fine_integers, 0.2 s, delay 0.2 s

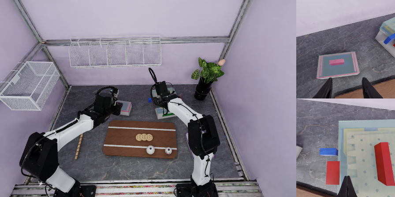R 482 -136 123, 62 12 -78, 17 -99 -2, 0. L 438 114 164, 78 -25 -57, -32 -95 -3, 46. Camera -118 -63 881, 64 -1 -77, -2 -100 -1
48171,-13563,12346,-28829,-2405,-10220,0,43798,11408,16428,26407,-4531,13833,4626

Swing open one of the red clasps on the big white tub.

48778,-13825,11064,-28775,-2604,-10485,0,43804,11404,16438,26401,-4520,13838,4593
